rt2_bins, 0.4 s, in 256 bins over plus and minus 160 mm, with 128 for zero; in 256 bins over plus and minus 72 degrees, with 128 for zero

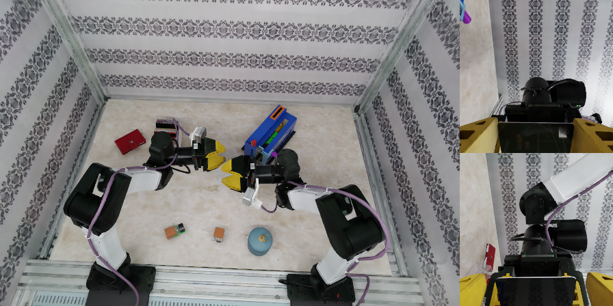R 269 -2 213, -7 100 0, 0 0 100, 71. L 339 14 212, 10 -99 0, 1 0 100, 53. Camera -121 -27 954, 53 2 -85, 5 -100 1

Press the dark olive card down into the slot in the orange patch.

0 128 128 128 129 128 128 110 129 128 127 128 128 128 130
